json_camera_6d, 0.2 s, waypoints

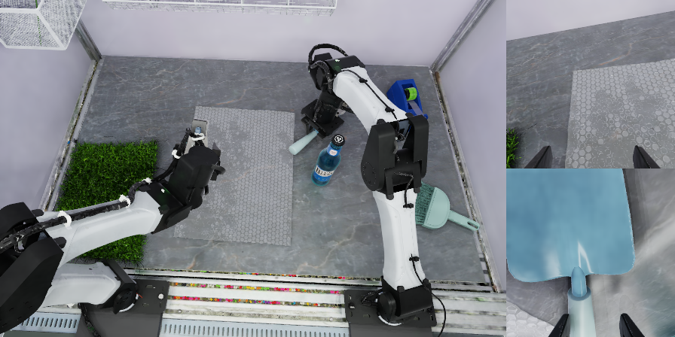R 176 -97 890, -10 49 87, 67 68 -31, 39. L -130 -56 760, -1 -62 79, 98 14 11, 60. Camera 790, 0 -43 -90
{"right": {"position": [0.176, -0.097, 0.890], "rotation": [0.739, -0.547, 0.393, 0.667, 0.677, -0.311], "gripper": 0.039}, "left": {"position": [-0.130, -0.056, 0.760], "rotation": [0.179, -0.776, -0.605, 0.984, 0.137, 0.115], "gripper": 0.060}}

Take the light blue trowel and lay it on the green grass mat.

{"right": {"position": [0.170, -0.101, 0.901], "rotation": [0.734, -0.567, 0.375, 0.670, 0.696, -0.259], "gripper": 0.040}, "left": {"position": [-0.129, -0.055, 0.760], "rotation": [0.177, -0.773, -0.609, 0.984, 0.133, 0.117], "gripper": 0.060}}
